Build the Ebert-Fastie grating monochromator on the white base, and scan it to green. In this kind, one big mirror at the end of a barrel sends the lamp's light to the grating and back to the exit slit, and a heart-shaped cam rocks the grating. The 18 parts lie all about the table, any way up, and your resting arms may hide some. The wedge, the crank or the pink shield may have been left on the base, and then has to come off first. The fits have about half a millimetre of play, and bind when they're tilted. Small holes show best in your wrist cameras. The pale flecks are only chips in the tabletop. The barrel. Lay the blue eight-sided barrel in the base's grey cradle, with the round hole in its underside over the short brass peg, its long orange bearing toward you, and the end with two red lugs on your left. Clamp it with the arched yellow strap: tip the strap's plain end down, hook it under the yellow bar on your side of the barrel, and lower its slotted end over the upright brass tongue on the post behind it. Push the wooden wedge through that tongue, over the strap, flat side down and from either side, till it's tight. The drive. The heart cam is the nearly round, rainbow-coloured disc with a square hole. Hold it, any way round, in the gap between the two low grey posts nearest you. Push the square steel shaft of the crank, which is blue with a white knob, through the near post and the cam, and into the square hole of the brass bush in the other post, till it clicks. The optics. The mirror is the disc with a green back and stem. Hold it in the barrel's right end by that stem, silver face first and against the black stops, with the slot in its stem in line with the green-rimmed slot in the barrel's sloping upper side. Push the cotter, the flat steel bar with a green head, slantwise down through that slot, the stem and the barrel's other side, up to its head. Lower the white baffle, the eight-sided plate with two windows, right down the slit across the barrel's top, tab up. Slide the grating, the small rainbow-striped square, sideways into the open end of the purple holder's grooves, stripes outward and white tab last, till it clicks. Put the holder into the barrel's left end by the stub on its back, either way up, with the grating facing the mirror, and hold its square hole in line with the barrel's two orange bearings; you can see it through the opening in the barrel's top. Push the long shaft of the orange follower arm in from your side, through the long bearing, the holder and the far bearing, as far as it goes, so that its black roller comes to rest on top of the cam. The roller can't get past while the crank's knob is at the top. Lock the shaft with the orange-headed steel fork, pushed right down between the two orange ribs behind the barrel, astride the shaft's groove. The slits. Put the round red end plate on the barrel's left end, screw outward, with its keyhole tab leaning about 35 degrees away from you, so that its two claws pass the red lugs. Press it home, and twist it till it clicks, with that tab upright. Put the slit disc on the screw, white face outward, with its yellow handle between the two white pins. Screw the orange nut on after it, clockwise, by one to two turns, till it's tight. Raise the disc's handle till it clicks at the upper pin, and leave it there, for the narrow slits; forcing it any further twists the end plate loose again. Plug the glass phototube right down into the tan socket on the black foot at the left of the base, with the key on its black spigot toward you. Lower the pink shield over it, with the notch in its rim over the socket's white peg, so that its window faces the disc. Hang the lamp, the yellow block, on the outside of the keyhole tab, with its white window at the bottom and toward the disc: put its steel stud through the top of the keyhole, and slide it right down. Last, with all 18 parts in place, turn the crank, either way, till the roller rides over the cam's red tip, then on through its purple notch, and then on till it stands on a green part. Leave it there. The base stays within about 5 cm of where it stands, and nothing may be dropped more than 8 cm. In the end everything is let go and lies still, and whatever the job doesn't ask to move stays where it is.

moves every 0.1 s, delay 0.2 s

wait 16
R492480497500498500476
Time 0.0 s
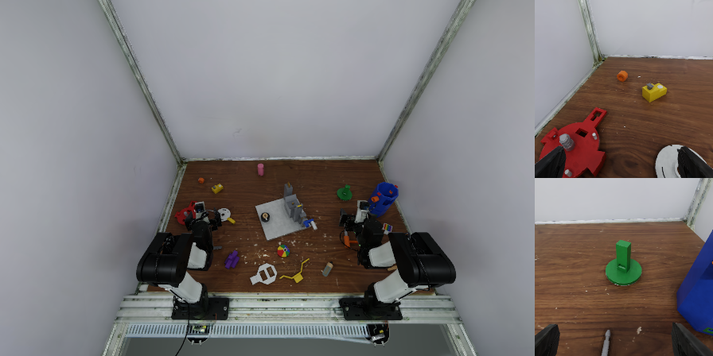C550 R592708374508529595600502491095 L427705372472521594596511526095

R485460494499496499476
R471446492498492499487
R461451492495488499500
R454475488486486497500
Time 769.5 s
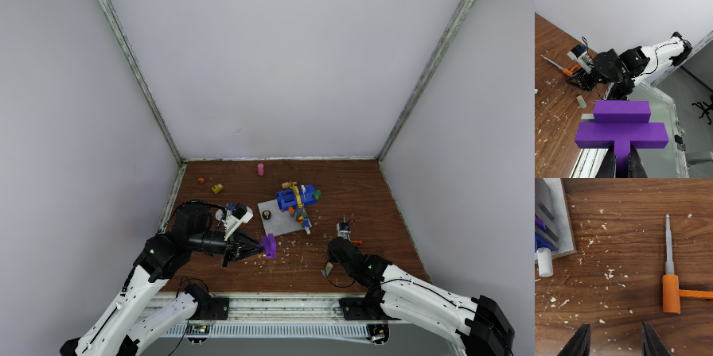C550 R566711336505570571600500492044 L495640304594533499517448416012

R515506494497502493500
R513506493497502493500
R512506493497501494500
R512505493497501494500
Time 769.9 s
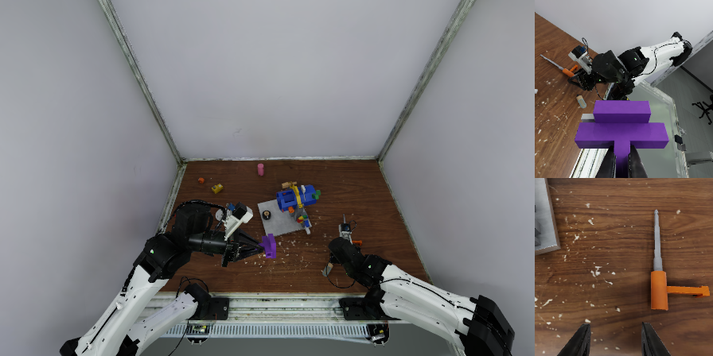C550 R568712336510571570599496490044 L495640304594533499518448416012

R512506494497502494500
R511506493497501494500
R511505494497501494500
R511505494497502494500
R511505494497502494500
R511505494497501495500
R511504494497502495500
R511504494497501495500
R510505494497501495500
R510504494497501495500
R510505493497501495500
R510505493497501495500
R517507491495503492500
R531511486493506486500
R537512483492507483500
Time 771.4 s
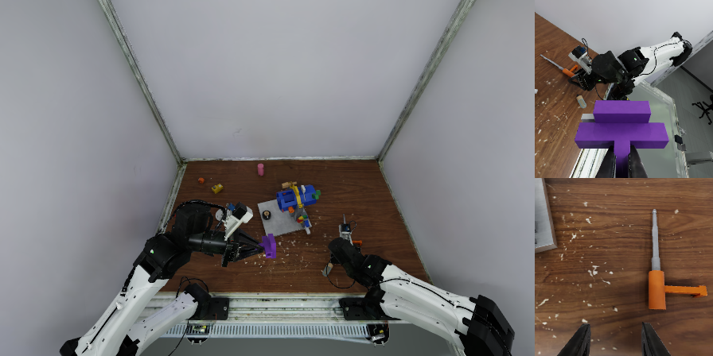C550 R569712335511571570599495490044 L495640304594533499518448416012

R532510485493506485500
R524507487495504489500
R518505490496503492500
R516505492496503493500
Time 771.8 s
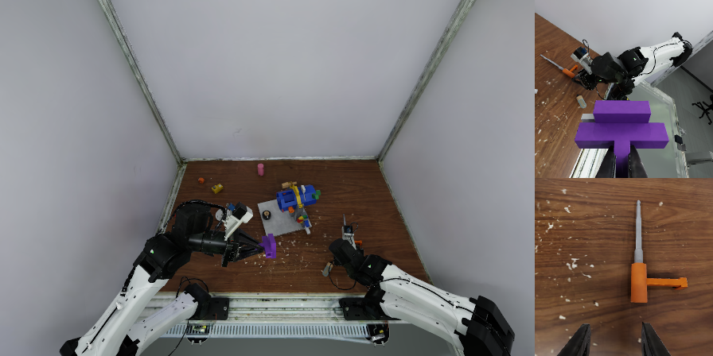C550 R574714333519572567598486487044 L495640304594533499518448416012

R514504492497503494500
R513504493497502494500
R513504493497502494500
R513504493497502494500
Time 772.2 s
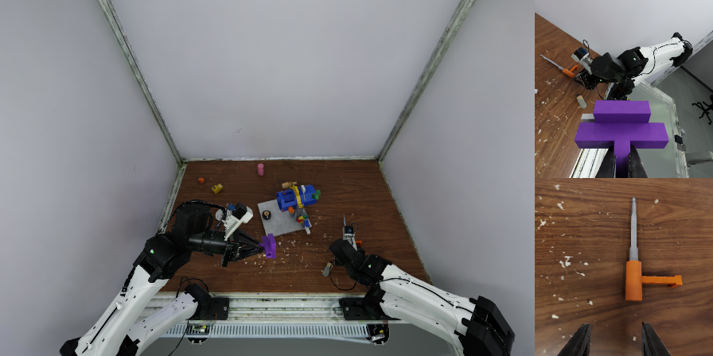C550 R575714333520572566598485486044 L495640304594533499518448416012

R512504493497502494500
R512503493497502494500
R512503493497502494500
R512503493497502494500
R512504493497502494500
R512504493497502494500
R510503493497502495500
R509503494497501496500
R509503494498501496500
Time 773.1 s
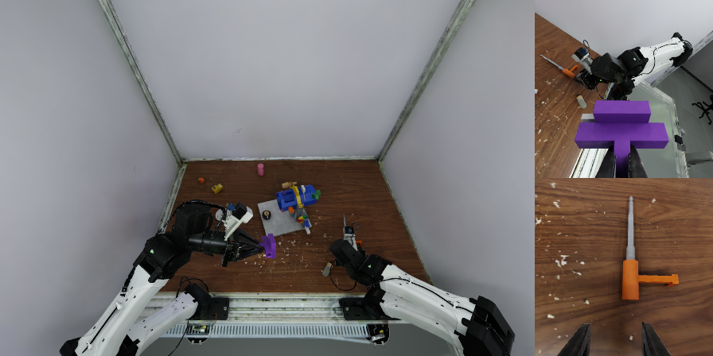C550 R576714333522572565598483486044 L495640304594533499518448416012

R508503495498501497500
R508503495498501497500
R508503495498501496500
R507503495498501496500
R507502495498501497500
R508502495498501497500
R508502495498502497500
R507502495498501497500
R507502495498501497500
R507502495498501497500
R507502495498501497500
R507502495498501497500
R507502495498501497500
R507502495498501497500
R507502495498501497500
R506502496498501497500
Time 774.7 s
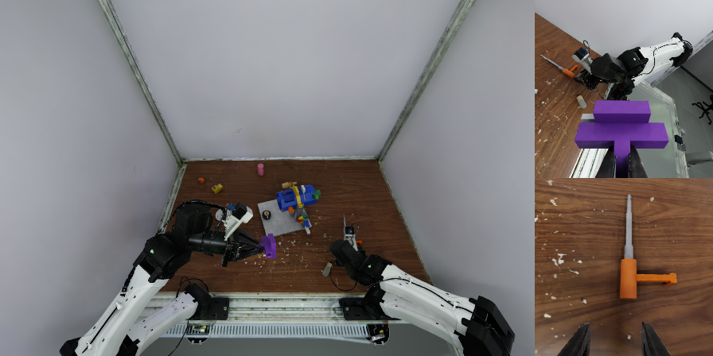C550 R577715332523572565597482486044 L495640304594533499518448416012

R505501497
R503501498
R502500499
hold
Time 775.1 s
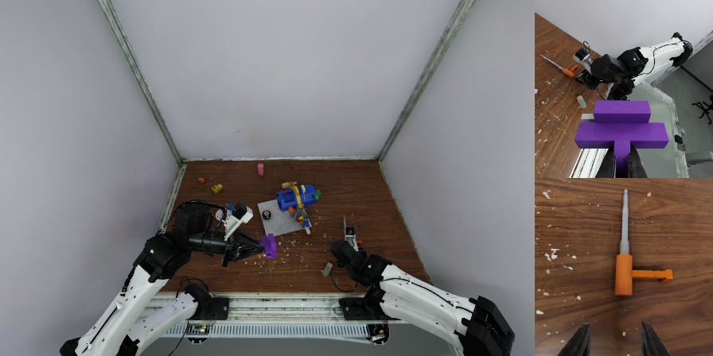C550 R578715331525573564597480486044 L495640304594533499518448416012

hold
R504506506
R506512511
R507516516
R501516517501497501500
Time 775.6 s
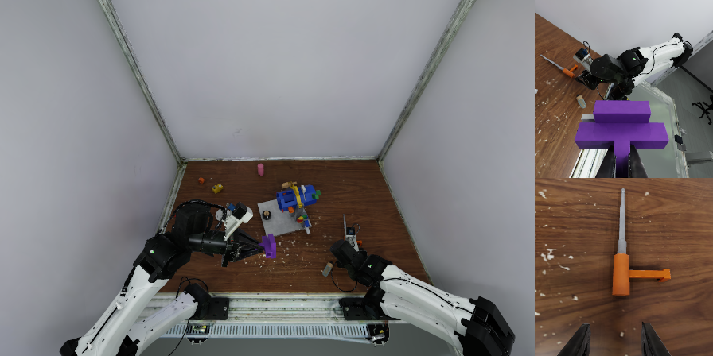C550 R580716332527573563596479484044 L495640304594533499518448416012

R495511517501495503500
R491507516502495504500
R491506515502495504500
R492507512501495503500
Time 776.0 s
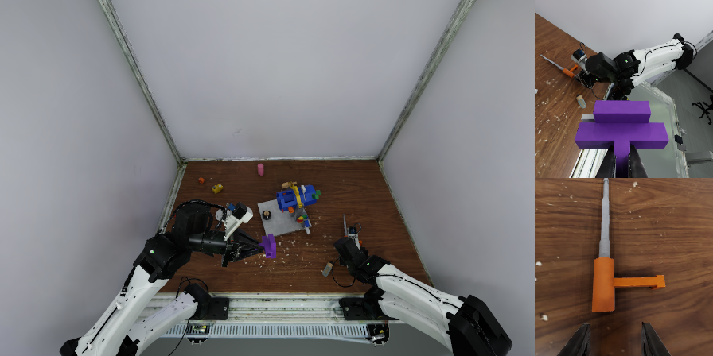C550 R584721335530573562595476481044 L495640304594533499518448416012

R493507511501496503500
R492505510501496503500
R493505510501496503500
R494505509501496503500
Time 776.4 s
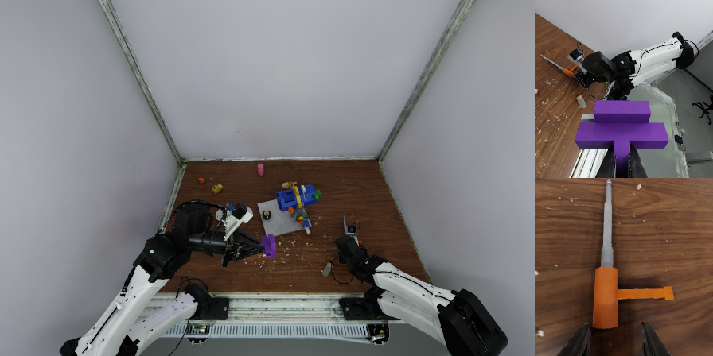C550 R584724337529572563596477482044 L495640304594533499518448416012

R494505508500497503500
R493503507500497503500
R492501506501497503500
R492500505501497503500
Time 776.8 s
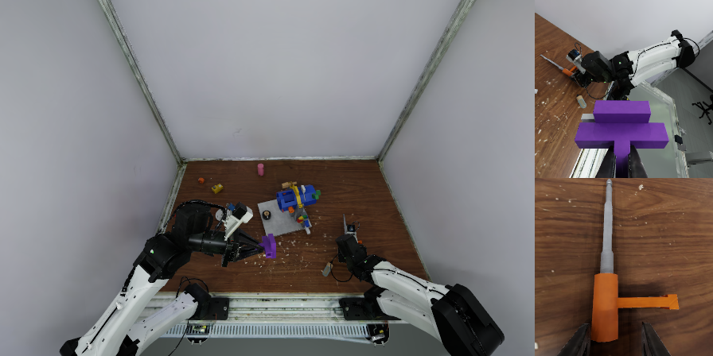C550 R584725339529572563596477482044 L495640304594533499518448416012

R493500503500497503500
R493501502500497503500
R493501502500497503500
R494501502500497503500
